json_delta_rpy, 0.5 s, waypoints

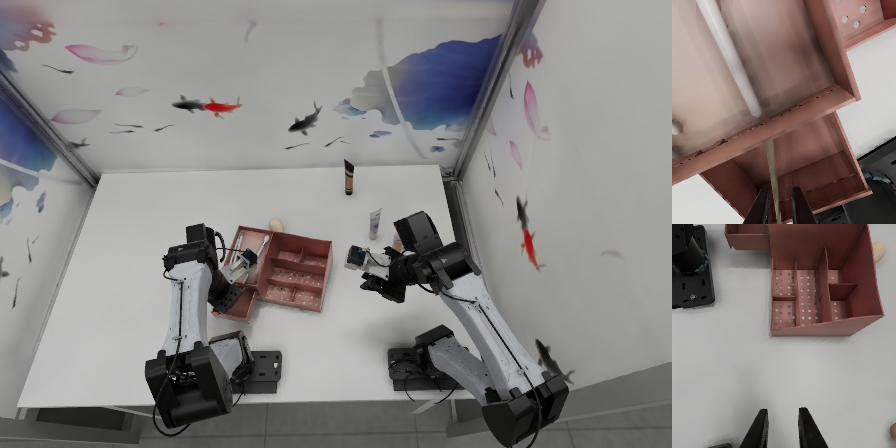R 136 -76 206, 14 63 -77, 98 -21 0, 21. L 135 255 104, 1 -3 -100, -64 -77 2, 16. Camera -191 -20 990, 52 1 -85, -2 -100 -2

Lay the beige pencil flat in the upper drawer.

{"right": {"position": {"x": 0.3, "y": 0.5, "z": 0.4}, "rotation": {"roll": -0.3, "pitch": 0.2, "yaw": 0.3}}, "left": {"position": {"x": -1.1, "y": 5.3, "z": -13.0}, "rotation": {"roll": 3.2, "pitch": 2.6, "yaw": 4.8}, "grip": 0.18}}
